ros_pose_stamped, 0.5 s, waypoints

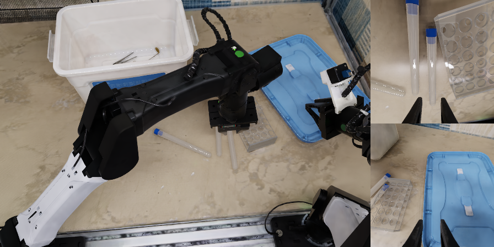R 252 -337 118, 78 28 -56, 34 -94 0, 24. L 234 -145 70, 2 -11 -99, -5 -99 11, 25. Camera -119 -1 714, 51 -5 -86, -9 -100 0
right_pose: {position: {x: 0.2520, y: -0.3374, z: 0.1184}, orientation: {x: -0.869, y: -0.154, z: -0.462, w: 0.081}}
right_gripper: {position: 0.0242}
left_pose: {position: {x: 0.2340, y: -0.1453, z: 0.0700}, orientation: {x: 0.998, y: -0.024, z: 0.009, w: 0.055}}
left_gripper: {position: 0.0247}

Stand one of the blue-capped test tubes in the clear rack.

right_pose: {position: {x: 0.2517, y: -0.3376, z: 0.1176}, orientation: {x: -0.870, y: -0.154, z: -0.462, w: 0.081}}
left_pose: {position: {x: 0.2327, y: -0.1512, z: 0.0159}, orientation: {x: 0.998, y: -0.018, z: -0.001, w: 0.067}}
left_gripper: {position: 0.0243}
